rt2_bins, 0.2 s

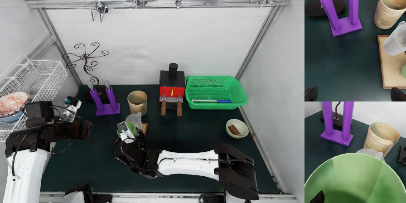R 250 131 178, 87 32 -38, 41 -90 17, 79. L 250 320 260, 66 -14 -74, -20 -98 0, 94. Camera -78 14 792, 65 1 -76, 1 -100 -1

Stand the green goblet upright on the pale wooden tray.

0 128 133 112 137 123 124 152 128 128 128 128 128 128 0
